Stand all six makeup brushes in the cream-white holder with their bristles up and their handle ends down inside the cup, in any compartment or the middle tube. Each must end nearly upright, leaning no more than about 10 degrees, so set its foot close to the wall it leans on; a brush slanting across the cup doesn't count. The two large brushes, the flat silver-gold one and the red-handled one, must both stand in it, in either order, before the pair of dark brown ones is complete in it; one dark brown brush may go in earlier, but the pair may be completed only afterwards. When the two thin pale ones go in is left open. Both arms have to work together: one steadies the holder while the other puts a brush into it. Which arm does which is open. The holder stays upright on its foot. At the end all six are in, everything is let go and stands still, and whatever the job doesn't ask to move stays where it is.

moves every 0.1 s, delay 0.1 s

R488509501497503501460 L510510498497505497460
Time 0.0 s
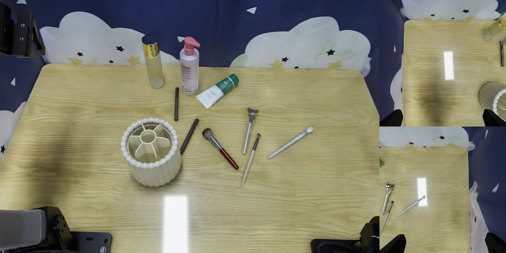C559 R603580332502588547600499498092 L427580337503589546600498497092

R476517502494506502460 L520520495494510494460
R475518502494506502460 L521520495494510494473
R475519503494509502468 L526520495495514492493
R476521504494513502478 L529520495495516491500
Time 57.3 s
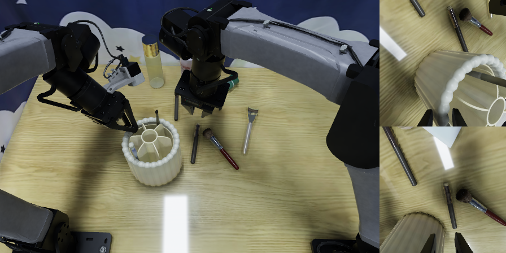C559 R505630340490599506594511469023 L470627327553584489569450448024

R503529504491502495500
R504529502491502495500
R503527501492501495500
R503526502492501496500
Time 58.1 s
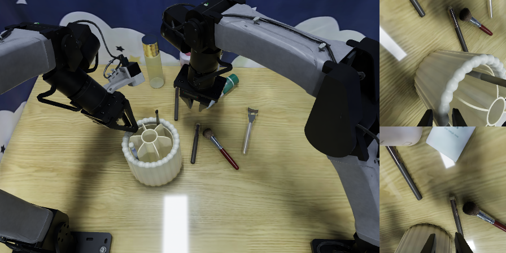C559 R504633346490599503593510465023 L470627327553584489569450448024

R505522494493499495500
R505522494493500495500
R505522494494500495500
R505520496495500495500
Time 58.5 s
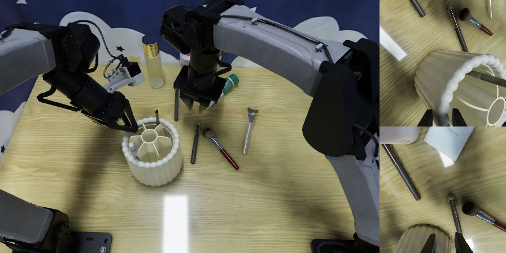C559 R505636345492600500593508465023 L470627327553584489569450448024

R504513497497500497500
R503507498
R502503498
R502502498
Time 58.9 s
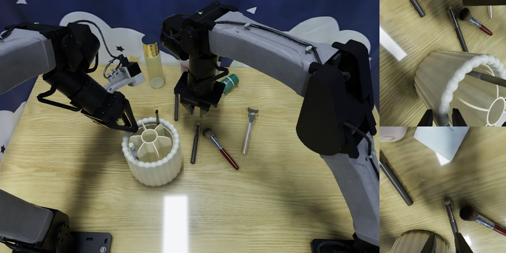C559 R505639345494600498593505465023 L470627327553584489569450448024

R502502498
R501501498
hold
hold
hold
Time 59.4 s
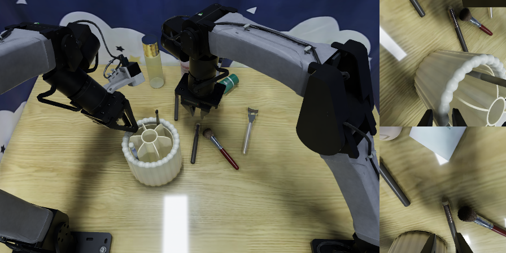C559 R506640344495600497594504465023 L470627327553584489569450448024

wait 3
R493509508503500503500
R488519514506501506500
R487518516507501507500
R488519514506501506500
R488515514506501506500
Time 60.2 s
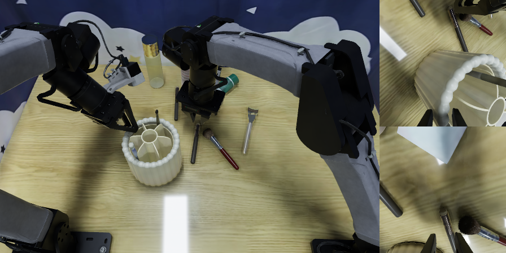C559 R506647344494600497593505465023 L470627327553584489569450448024

R491515511504501505500
R494514508503501503500
R495513507503501503500
R495512506502501502500
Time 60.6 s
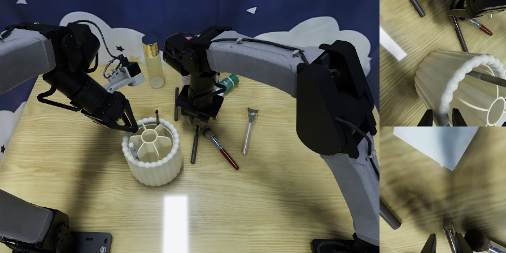C559 R505651345493600498593506465023 L470627327553584489569450448024

R496511506
R496507505501501501500
R499508503
R501509500499500499500
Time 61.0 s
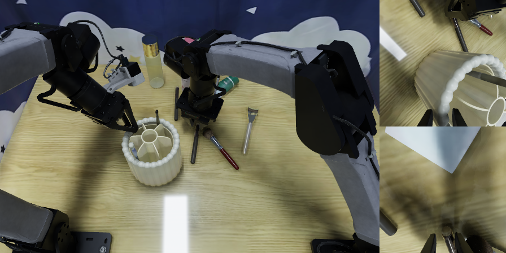C559 R505652345493600498593506465023 L470627327553584489569450448024

R502510499
R500507501
R500507501
R499505503
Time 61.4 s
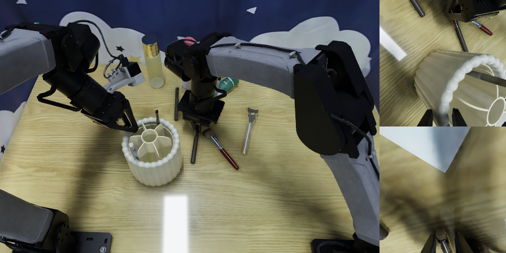C559 R506654343494600497593504465023 L470627327553584489569450448024

R498505504
R498504504
R498504504
R498504504
R498504504
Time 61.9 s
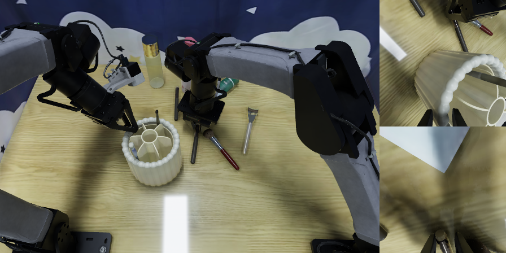C559 R506654344494600497593504465023 L470627327553584489569450448024

R499504502
R499504501
R499504501
R499504501
R499504501
R500504501
R500503500
R500503500
R500503500
R500503500
R500503501
R500503500
R500503500499500499495
R500503500499500499495
R499503501499500499492
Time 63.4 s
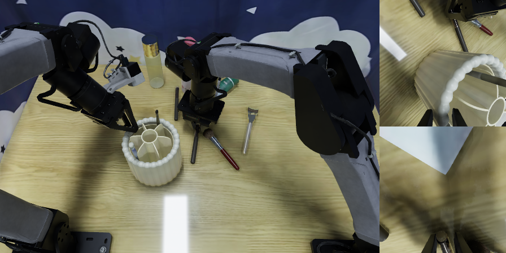C559 R507654344494600497593504465020 L470627327553584489569450448024

R498503501500500500492
R497503501500500500492
R496503502501500501494
R496503502501500501495
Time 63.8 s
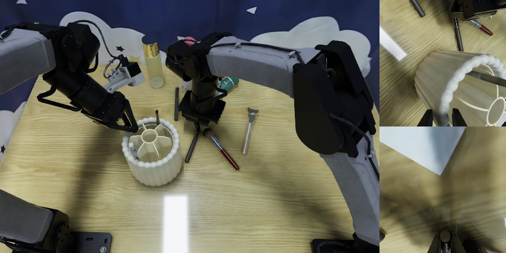C559 R507654344495600496593503464012 L470627327553584489569450448024

R496503502501500501495
R496503502501500501495
R498495502501500501506
R500488501
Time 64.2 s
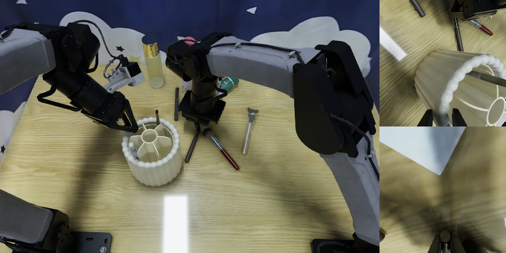C559 R507654344495600496593503464012 L470627327553584489569450448024

R504475501
R508462501
R507448497506495506500
R508436490511491510500
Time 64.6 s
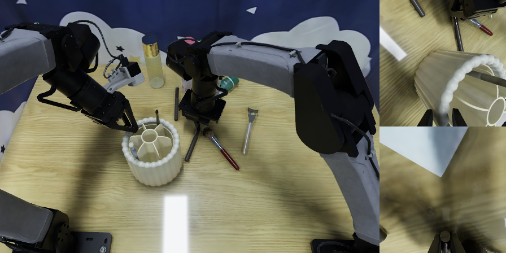C559 R508653345495600496594504465012 L470627327553584489569450448024

R505425483515486514500
R499430490514489513500
R491430495516487516500
R487438493515485516500
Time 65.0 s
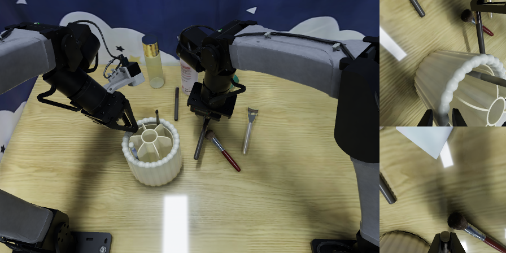C559 R511641342487599504596514474012 L470627327553584489569450448024

R487438488516482516500
R482432490518480518500
R479428493519479520500
R479431494519478520500
